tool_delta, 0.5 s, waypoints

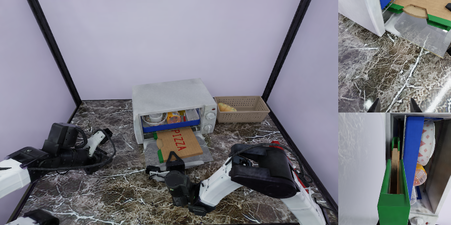R 6 614 433, -14 9 99, -2 -100 9, 15. L -237 557 388, 49 71 50, 72 0 -70, 34. Camera 684, -1 66 75, 100 2 0

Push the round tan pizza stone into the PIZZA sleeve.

R506500501500505501485 L500500500500500500501
